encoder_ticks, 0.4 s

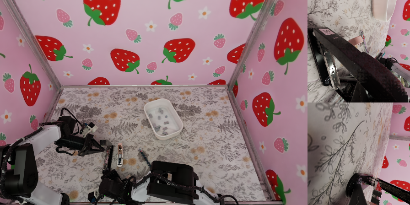R joints 81 124 57 31 35 -67, 171 163 17, 67 56 -49, 38 31 87, 0. L joints 3 92 53 -56 55 5, 244 181 114, -1 -82 -57, 2 -57 82, 0. Camera -121 -59 885, 64 0 -77, -1 -100 0
2973,3461,2701,2399,2445,1284,0,2077,3092,2647,1408,2670,2100,0

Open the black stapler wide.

2974,3465,2697,2377,2446,1286,0,2063,3192,2802,1373,2671,2078,0
